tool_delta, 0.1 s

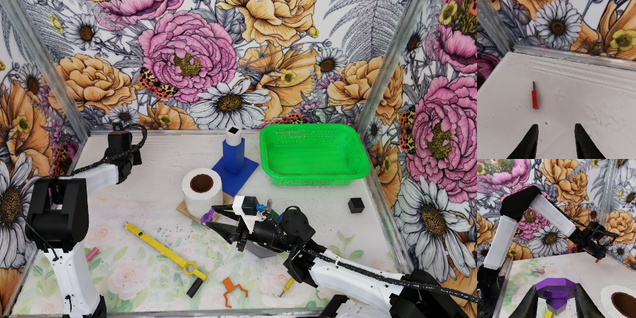R -56 604 338, -96 -13 26, 26 -2 97, 37. L -399 773 692, -29 55 78, 95 8 30, 37. Camera 876, 0 76 65, 100 0 0

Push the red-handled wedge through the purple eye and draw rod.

R500500500500500500463 L490477520512512482501
